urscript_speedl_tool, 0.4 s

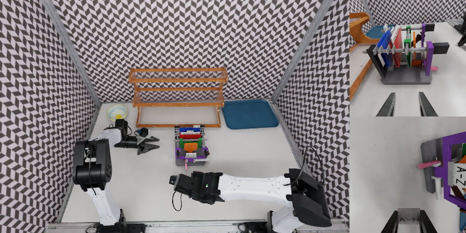R 72 787 285, -6 84 54, 21 -52 83, 29. L -103 754 454, 96 27 9, 7 8 -99, 33. Camera 875, -2 77 64, 100 2 0

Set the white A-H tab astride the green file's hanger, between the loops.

speedl(in_tool([0.026, 0.065, -0.010, -0.29, 0.24, 0.59]), a=5) # right
rq_move(255) # right
speedl(in_tool([0.000, 0.000, 0.000, 0.00, 0.00, 0.00]), a=5) # left
rq_move(164) # left
